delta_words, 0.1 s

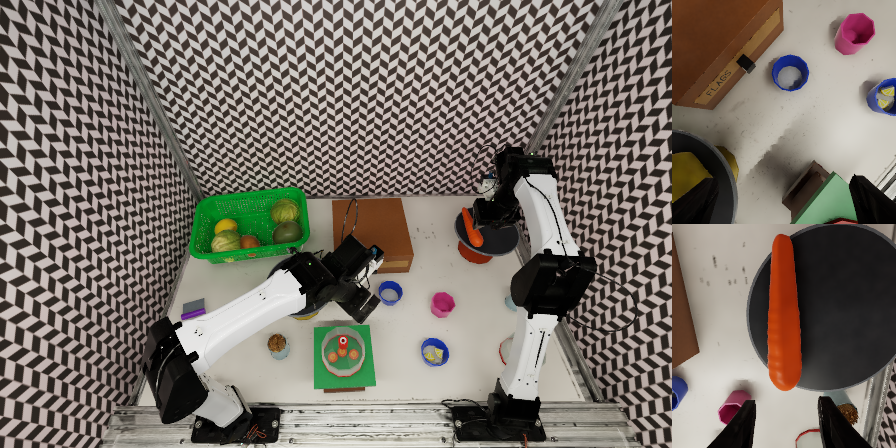R 397 693 556, -1 98 18, 100 1 -1, 44. L 34 689 353, 34 88 34, 68 2 -73, 93. Camera 892, -1 77 63, 100 2 0

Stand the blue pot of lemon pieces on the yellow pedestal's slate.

R right 0 close 1 L right 54 down 21 near 17 tipaway 1 cw 19 tipright 5 open 1
